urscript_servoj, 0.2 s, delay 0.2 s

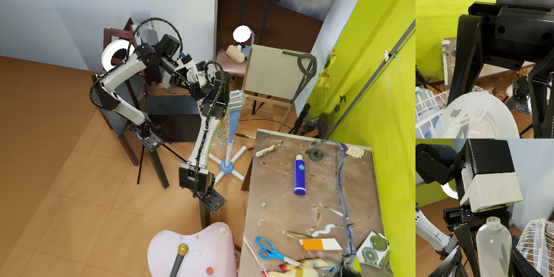R joints 27 64 76 -29 -56 -11, 196 30 421, 9 98 -16, 99 -10 -5, 56. L joints -15 66 84 -62 57 34, 203 32 382, 17 -91 -38, -97 -21 8, 36. Camera -278 -524 1127, 38 37 -85, 70 -71 0
servoj([0.4774, 1.1236, 1.3348, -0.5078, -0.9788, -0.1938]) # right
rq_move(101) # right
servoj([-0.2600, 1.1550, 1.4646, -1.0754, 0.9915, 0.5878]) # left
rq_move(157) # left

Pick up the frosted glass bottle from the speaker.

servoj([0.5145, 1.1409, 1.3586, -0.4549, -0.9456, -0.1789]) # right
rq_move(103) # right
servoj([-0.2578, 1.1486, 1.4659, -1.1075, 1.0302, 0.6097]) # left
rq_move(255) # left
